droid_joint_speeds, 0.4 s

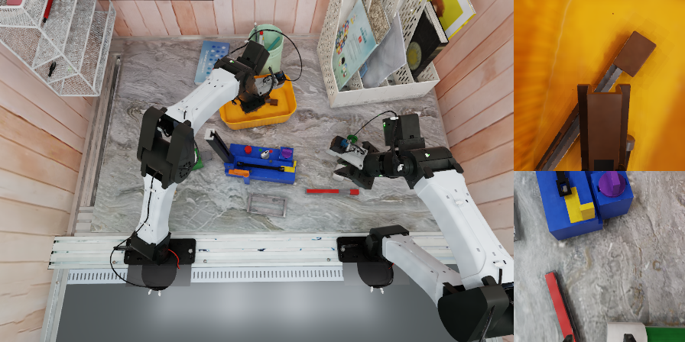R joints 7 60 45 -55 -29 -55, 206 -197 126, 23 52 -82, 92 -40 1, 29. L joints -31 132 113 -50 -1 35, 459 33 56, 31 -16 -94, -88 -42 -22, 15. Camera -18 20 808, 30 1 -95, -1 -100 -1

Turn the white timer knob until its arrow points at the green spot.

[0.00, 0.00, 0.00, 0.00, 0.00, 0.00, 0.68, 0.00, 0.00, 0.00, 0.00, 0.00, 0.01, 0.69]
